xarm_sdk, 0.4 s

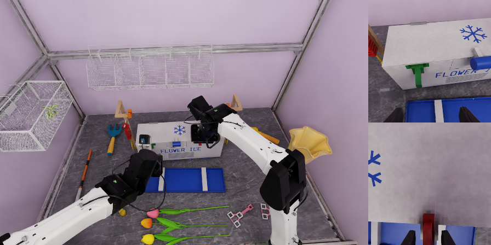R 409 -76 174, 36 11 -93, 2 -99 -11, 30. L 323 121 196, 84 -10 -53, -11 -99 0, 61. Camera -62 11 809, 67 -3 -74, -5 -100 -1
right.set_servo_cartesian([408.8, -75.9, 173.8, -173.3, -20.9, -1.5])
right.set_gripper_position(271)
left.set_servo_cartesian([323.1, 120.6, 195.6, 179.9, -58.0, -6.5])
left.set_gripper_position(556)

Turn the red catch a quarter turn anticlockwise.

right.set_servo_cartesian([409.5, -76.0, 173.4, -173.3, -21.0, -1.3])
right.set_gripper_position(230)
left.set_gripper_position(547)
